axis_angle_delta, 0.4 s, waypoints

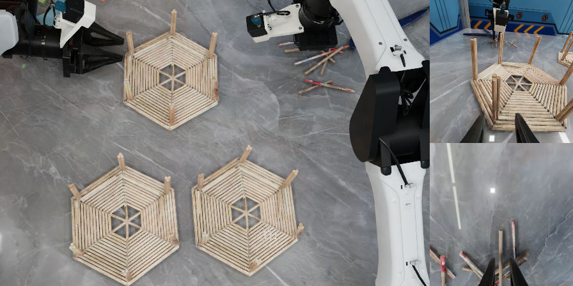R 514 -220 35, 9 1 -100, 99 7 10, 18. L 494 122 37, -1 -98 -18, -100 0 7, 34. Camera 0 2 875, 35 -6 -94, -2 -100 5

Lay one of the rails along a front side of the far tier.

right position: -0.1 0.1 -1.5; rotation: -0.03 0.93 -0.37 1.3; gripper: 1.7
left position: 0.6 -1.8 1.4; rotation: 0.16 -0.99 -0.02 2.6; gripper: 3.4
